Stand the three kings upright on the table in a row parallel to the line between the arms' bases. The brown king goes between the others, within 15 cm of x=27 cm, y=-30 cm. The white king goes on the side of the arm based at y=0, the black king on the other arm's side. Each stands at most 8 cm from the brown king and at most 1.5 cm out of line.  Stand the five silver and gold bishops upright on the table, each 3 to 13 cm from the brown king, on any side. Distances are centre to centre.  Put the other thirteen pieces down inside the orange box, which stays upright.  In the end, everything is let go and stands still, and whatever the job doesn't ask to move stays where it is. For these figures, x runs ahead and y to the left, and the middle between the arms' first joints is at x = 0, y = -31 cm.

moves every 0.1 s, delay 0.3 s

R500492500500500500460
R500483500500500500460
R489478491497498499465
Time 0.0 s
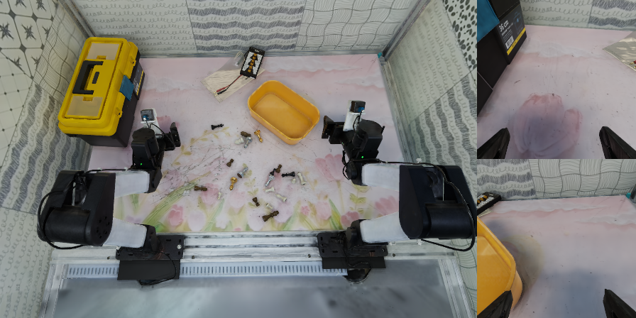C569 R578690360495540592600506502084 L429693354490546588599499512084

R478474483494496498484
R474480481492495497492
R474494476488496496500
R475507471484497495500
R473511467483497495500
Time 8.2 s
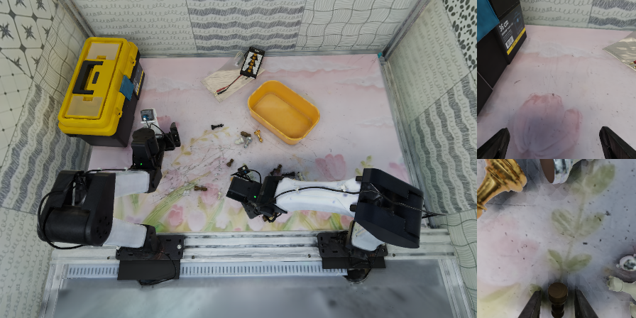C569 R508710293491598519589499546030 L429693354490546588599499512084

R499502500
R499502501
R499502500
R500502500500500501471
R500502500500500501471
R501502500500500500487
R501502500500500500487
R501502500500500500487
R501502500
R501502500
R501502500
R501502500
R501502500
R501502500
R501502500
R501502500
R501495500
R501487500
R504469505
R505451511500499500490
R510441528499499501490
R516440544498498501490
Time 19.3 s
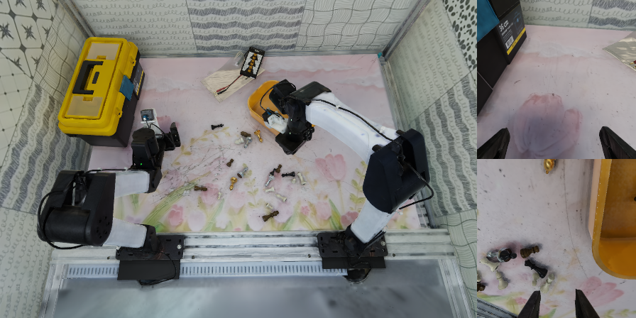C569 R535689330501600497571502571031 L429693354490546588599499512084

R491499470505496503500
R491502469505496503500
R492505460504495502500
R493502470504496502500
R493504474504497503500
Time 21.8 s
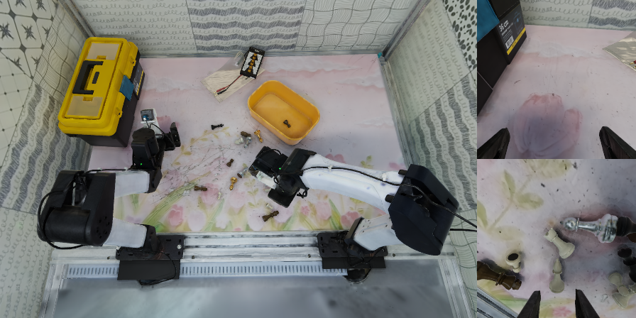C569 R528702297500600499555501584031 L429693354490546588599499512084

R499497501
R500497501
R500497500
R500497500
R500497500
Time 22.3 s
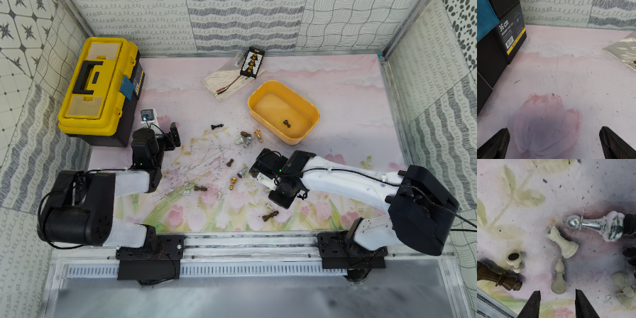C569 R529703296500600499555501583031 L429693354490546588599499512084

R500497500
R500497501
R500498501
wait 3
R502506500
R503511500
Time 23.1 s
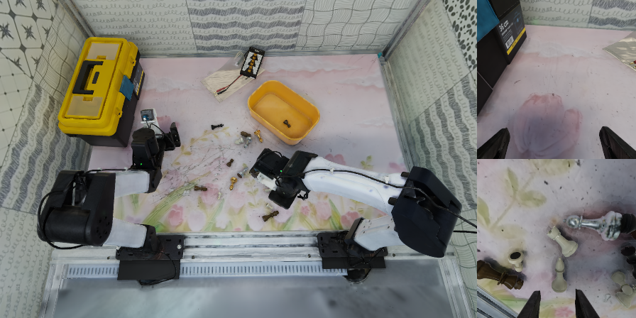C569 R529702296499600500555501583031 L429693354490546588599499512084

R503514500
R501513502
R500509503
R500509503
R500511503
R501513502
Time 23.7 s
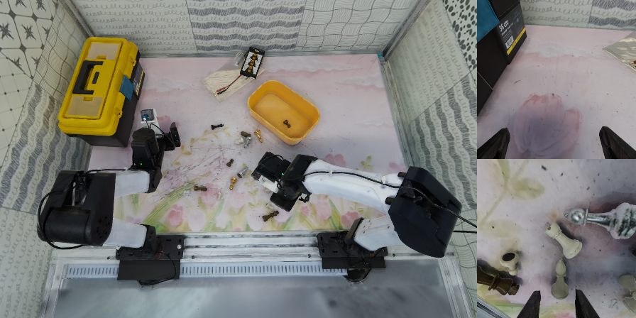C569 R530706295498600500555501583031 L429693354490546588599499512084

R502512502
R502511502
R501509502
R502508501
R503507501
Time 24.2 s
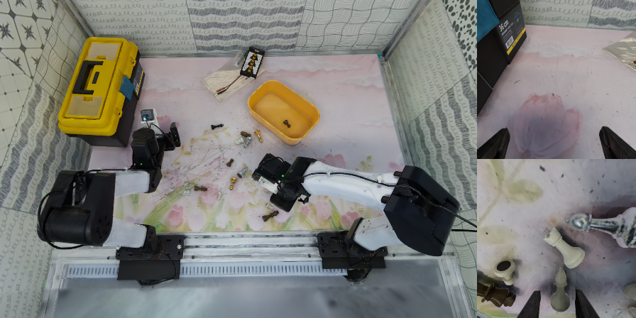C569 R530708295498600501555501583031 L429693354490546588599499512084

R503506501
R503506501
R503506501499500497500
R503506501498500497500
R503505501498500497500
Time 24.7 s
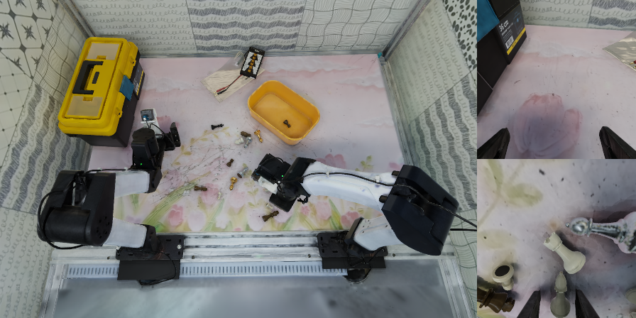C569 R529709296497600501555501583031 L429693354490546588599499512084

R502504501
R501503501
R500503502
R501503502
R501503502
R501503502
R500503502
R500503502
R500502501
R499501502
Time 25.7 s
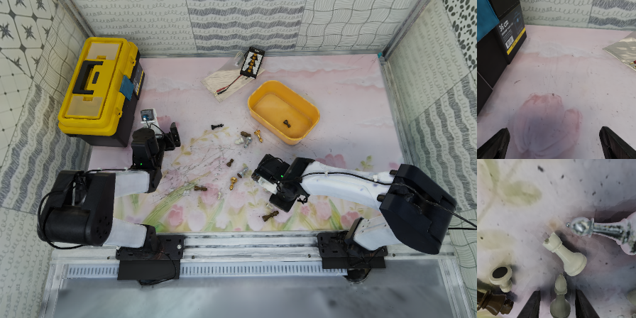C569 R530710295498600500555501583031 L429693354490546588599499512084

R499501502
R499501502
R499501502
R499501502
R499500502
R499500502
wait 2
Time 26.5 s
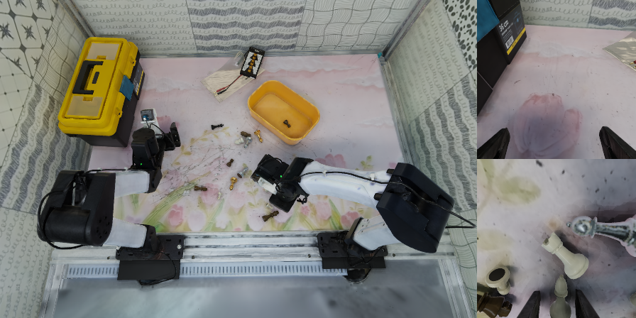C569 R530710295499600500555501583031 L429693354490546588599499512084

R500500501500500500469
R500500502500500500469
R500500501500500500484
R499500500500500501484
R499500500500500501484
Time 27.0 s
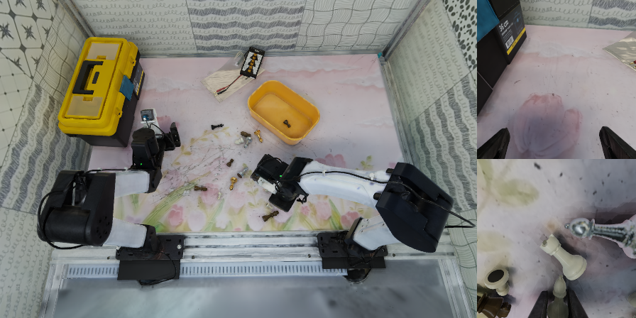C569 R530710296499600500555500583017 L429693354490546588599499512084

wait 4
R500492500
R501485500
R500466504
R500448509501502501490
R501441525503505503490
R506444535503508502490
R511462538502509501490
R511476536501508500490
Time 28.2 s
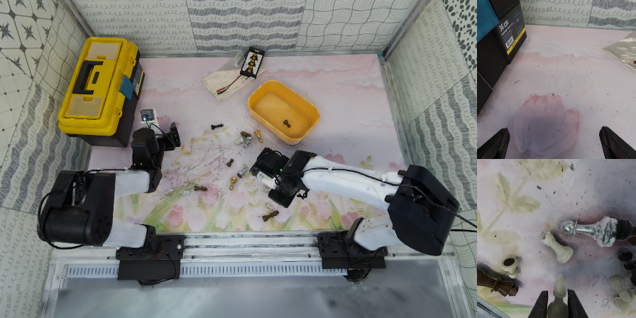C569 R527698300496600503557500582017 L429693354490546588599499512084

R510487535501507499490
R507495523500504499490
R504495526501505500490
R502496532503506502490
R501496542504508503490
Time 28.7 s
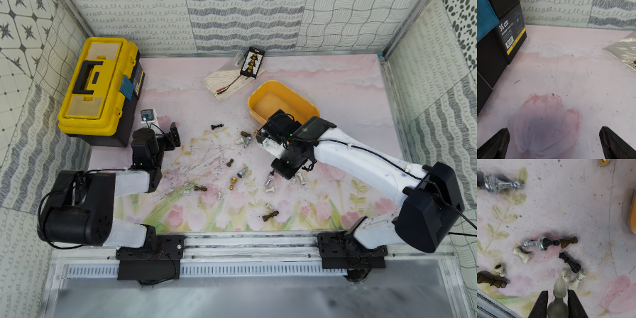C569 R530687317493599508568499573017 L429693354490546588599499512084

R500497533504506502490
R498497533504505503490
R498496537505506503490
R499496546506508504490
R499497536505507504490
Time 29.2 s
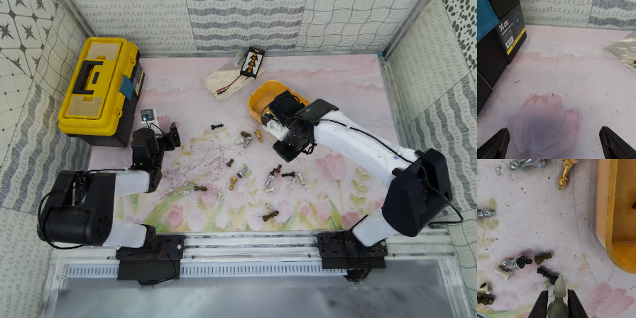C569 R531687328492599511574499567017 L429693354490546588599499512084

R498498535505506504490
R497498538505507504490
R498498547506509504490
R498498537505508504490
R498499536505508504490
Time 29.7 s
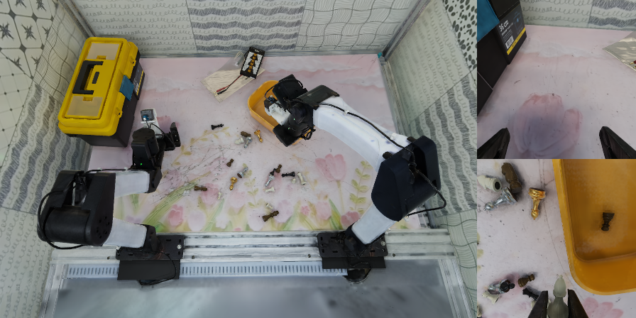C569 R531687343491598516580498560017 L429693354490546588599499512084

R498501538505509505490
R498502547505510505490
R498502537504509504490
R497507535504508505490
R497511535505508505490
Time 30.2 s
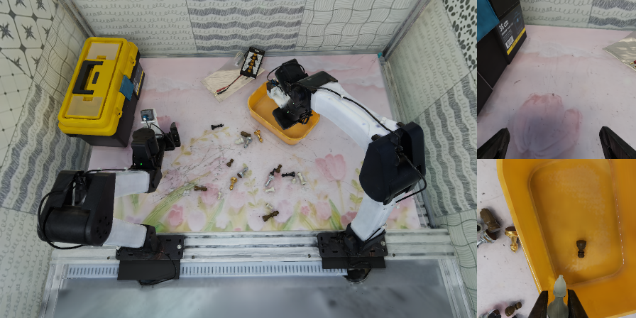C569 R532688358489597523586498552017 L429693354490546588599499512084

R497515542505510505490
R498522539505509505490
R497524531505507505490
R497523522504505504490
R496517516504504504490
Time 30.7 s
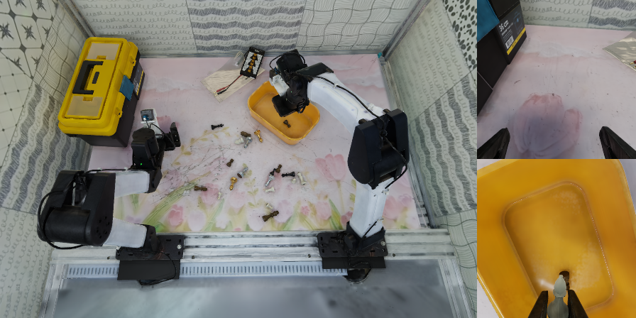C569 R532694371489596527590499543017 L429693354490546588599499512084

R496518510502503503490
R497519506501502502490
R498520504
R499520502
R499518501
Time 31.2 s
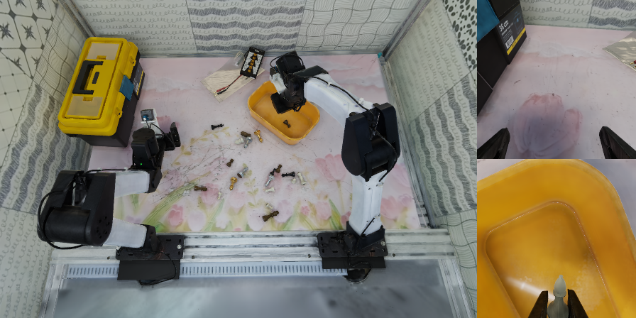C569 R532699377487594531592499540017 L429693354490546588599499512084

R499513502
R499513502
R499514502
R499516501
R499515500
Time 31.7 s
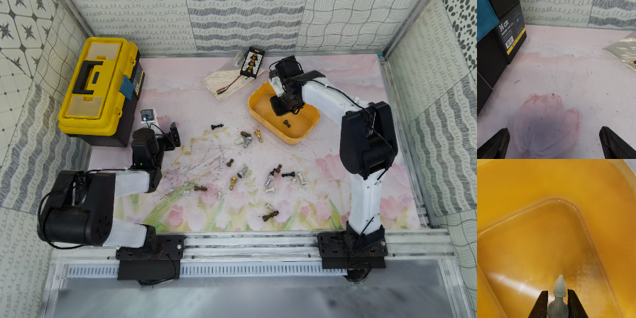C569 R531703377487594531592499540017 L429693354490546588599499512084

R499511500
R499508500
R499507501
R499508500500502501514
R499507500500502501512
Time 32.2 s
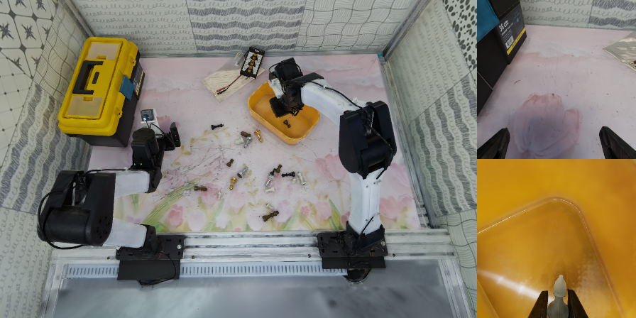C569 R531705377487594531592499540017 L429693354490546588599499512084

R500507500499502501510
R500507500
R499506500
R499506500
R500506500
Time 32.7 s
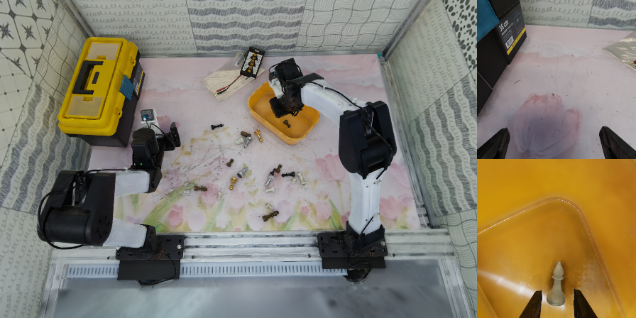C569 R531706377487594532592499540029 L429693354490546588599499512084

R499506500
R499506500
R500506500
R499506500
R499506500
R499506500
R499506500
R499506500
R499505500
R499503501
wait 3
R500492501
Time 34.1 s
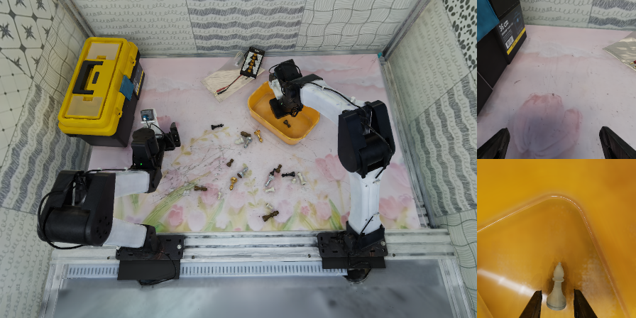C569 R531707377487594531592500538029 L429693354490546588599499512084

R500484501
R500465497
R501446494500502501500
R502443481499505501500
R504443468498508501500
R505449458496511500500
R504465464496508499500
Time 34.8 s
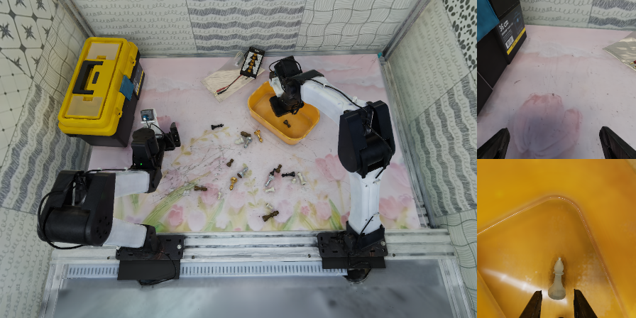C569 R532701376488595528593501536029 L429693354490546588599499512084

R504479459494509498492
R507487454493511498492
R509486447493513497500
R507481461497510498500
R505479464498510498500
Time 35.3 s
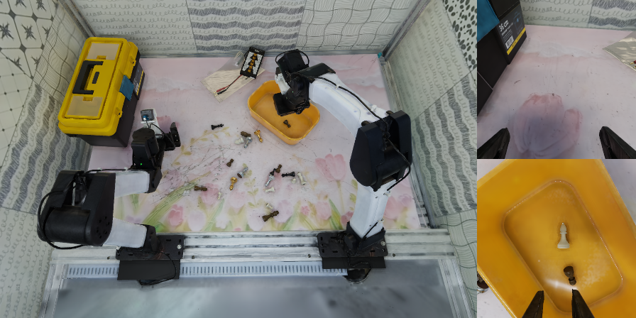C569 R533691363490597523597504525021 L429693354490546588599499512084

R507483461497512498500
R509488451495513498500
R508488461496510498500
R508487462497511498500
R508488461497512498500
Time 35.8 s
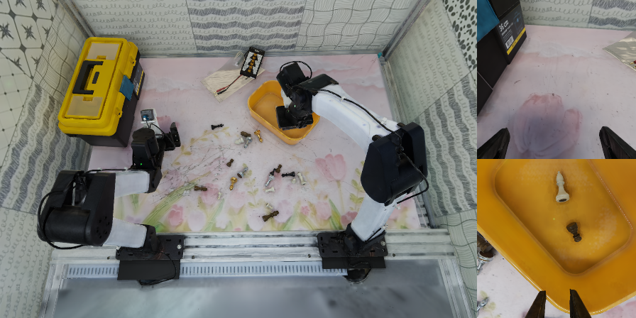C569 R535689348494598517599504511021 L429693354490546588599499512084

R510491450495513497500
R508490462496510497500
R509492462496511498500
R509496460496512498500
R510499450494513498500
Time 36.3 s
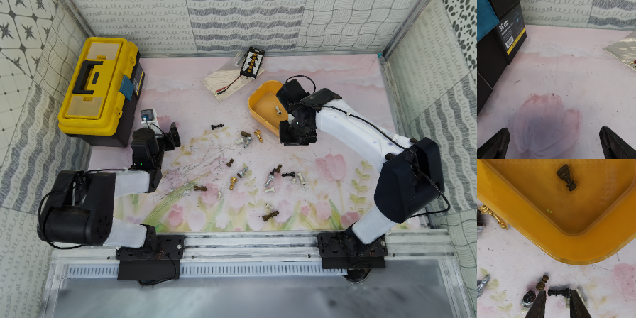C569 R536688333497599510600504497021 L429693354490546588599499512084

R507496463496509498500
R506500467497509499500
R506505470497509499500
R506509468496508499500
R504504476498506500500
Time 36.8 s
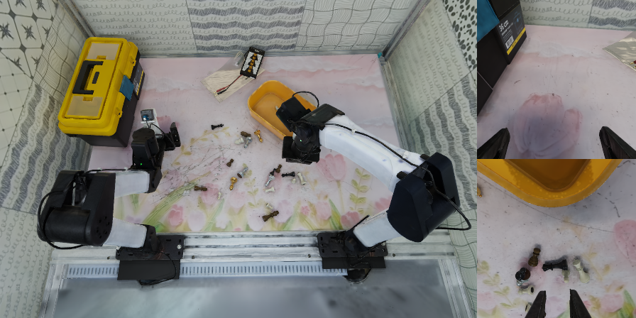C569 R538690321499600505599502484021 L429693354490546588599499512084

R502504484500504500500
R501505490501503501500
R501506491
R502505493
R501503494
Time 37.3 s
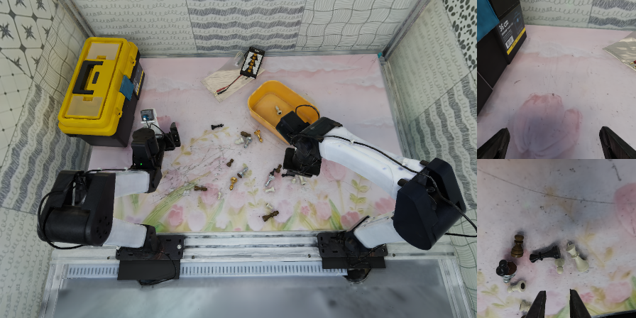C569 R540695312501600500597499476021 L429693354490546588599499512084

R501500495
R501501495
R501502495
R502503494
R502501495
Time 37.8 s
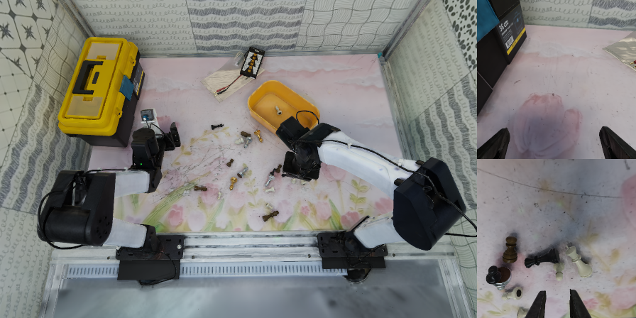C569 R540699311500600500597500474021 L429693354490546588599499512084

R501499495
R501497495
R502497494
R503497494
R503497494
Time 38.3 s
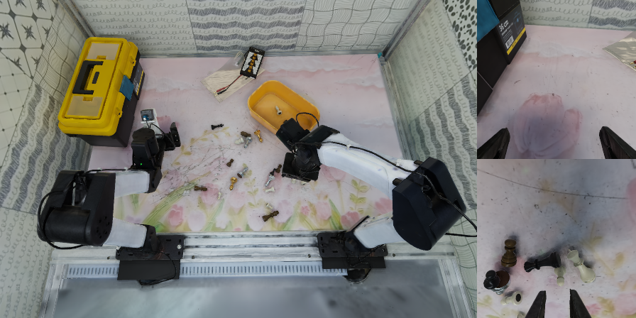C569 R539700312499600501597501474021 L429693354490546588599499512084

R503497494
R503497494
R503497494
R503497494
R503497496
R503497497
R503498498
R503498498
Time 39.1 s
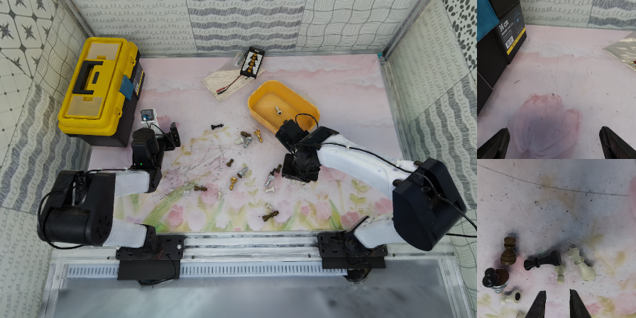C569 R539700311499600501597501475021 L429693354490546588599499512084

R503498498
R502497499
R502497499
R502497499
R502497499
R502497499
R502497499
R502497499
R502498499
R502499500
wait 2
R501507500500500499505
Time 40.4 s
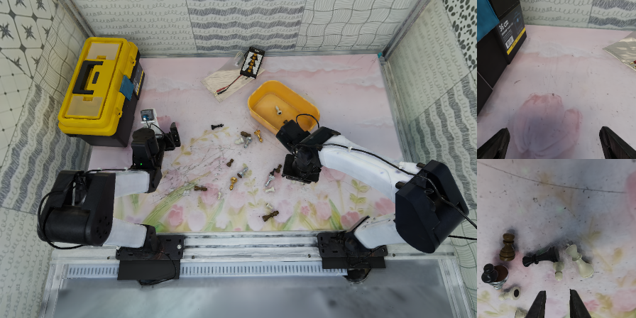C569 R540700310499600501597501475021 L429693354490546588599499512084

R501512499500500499505
R500515499
R499515501
R497512503
R498513504
R498514503
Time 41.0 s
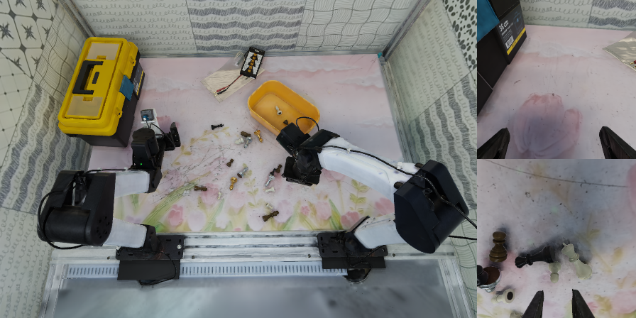C569 R540702309500600500597500475025 L429693354490546588599499512084

R499515503
R499513503
R499511503
R499511503
R500510502
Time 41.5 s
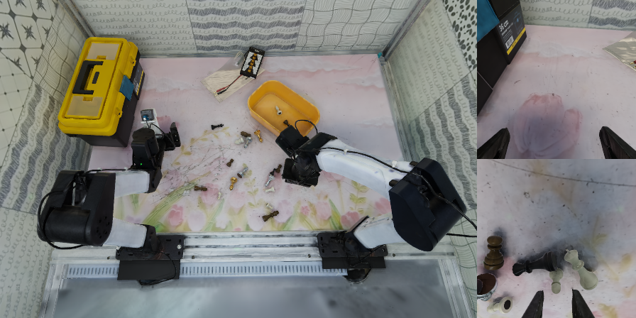C569 R540705309500600500597500475025 L429693354490546588599499512084

R500508502
R500507502
R500506502
R500506502
R500506502
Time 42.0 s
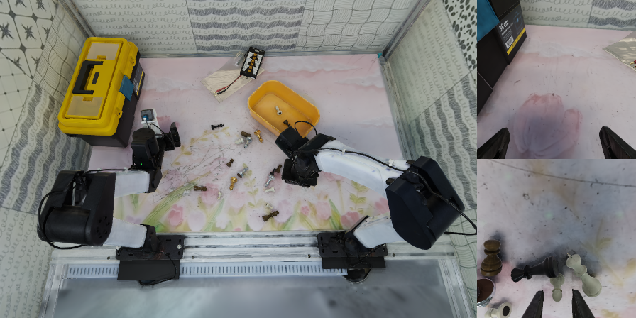C569 R540706309499600501597501475025 L429693354490546588599499512084

R500506502
R500506502
R500505502
R500503502
hold
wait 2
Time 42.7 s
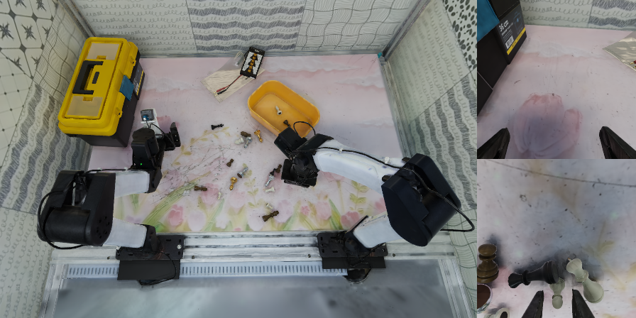C569 R540708309500600500597500475025 L429693354490546588599499512084

hold
R501500500500501500475
R501500500500501500475
R501500499500500500492
R501500499500500500494
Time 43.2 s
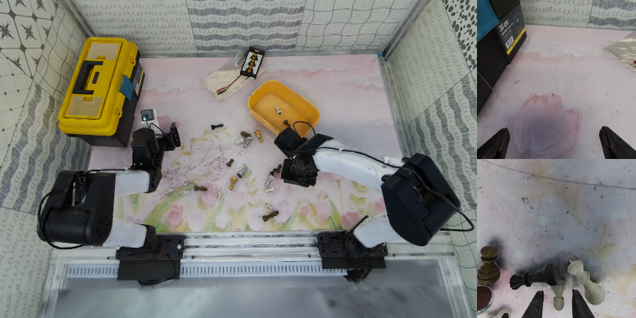C569 R540708309500600501597500475009 L429693354490546588599499512084

R501500499500500500494
R501500500500500500494
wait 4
R500492500
R500484500
R501465503500499500494
R500445507501497500494
R500434521502490501494
R505435528501484500494
